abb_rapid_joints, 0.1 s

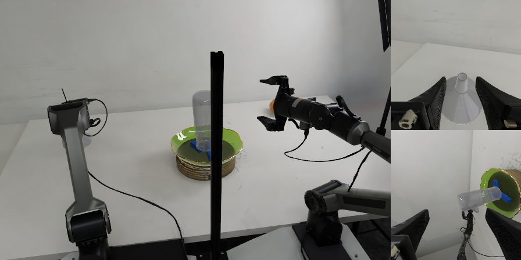R joints 20 34 -30 12 12 88, 236 -195 303, 90 39 -19, -24 8 -97, 100. L joints 12 128 -84 0 -15 -2, 601 427 86, 88 21 -43, 23 -97 1, 51. Camera -665 126 747, 86 -12 -50, -15 -99 -2
T_ROB_R: MoveAbsJ [20.0,33.6,-30.2,12.1,12.4,87.9], vmax, fine, tool0;
T_ROB_R: g_MoveTo 99.8;
T_ROB_L: MoveAbsJ [11.6,128.1,-83.7,0.3,-14.7,-2.1], vmax, fine, tool0;
T_ROB_L: g_MoveTo 51.0;

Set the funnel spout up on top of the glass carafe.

T_ROB_R: g_MoveTo 99.5;
T_ROB_L: MoveAbsJ [11.4,129.5,-86.5,-0.6,-13.0,-1.4], vmax, fine, tool0;
T_ROB_L: g_MoveTo 50.2;
